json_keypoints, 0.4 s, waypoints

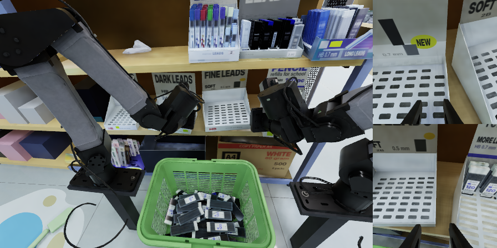R 226 -145 88, 91 14 -40, 16 -99 2, 39. L 259 104 60, 89 -8 -45, -12 -99 -6, 30. Camera -244 -1 405, 78 17 -61, 15 -99 -8
{"right": {"points": [117.4, -161.0, 135.6, 221.7, -115.6, 87.5, 230.9, -173.4, 88.7]}, "left": {"points": [151.6, 113.7, 113.3, 255.7, 79.5, 58.3, 261.6, 128.7, 61.3]}}

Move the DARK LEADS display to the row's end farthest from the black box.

{"right": {"points": [117.4, -160.9, 135.7, 221.8, -116.0, 87.4, 230.9, -172.9, 88.7]}, "left": {"points": [155.1, 93.4, 128.8, 264.4, 57.6, 86.3, 268.5, 107.9, 84.4]}}
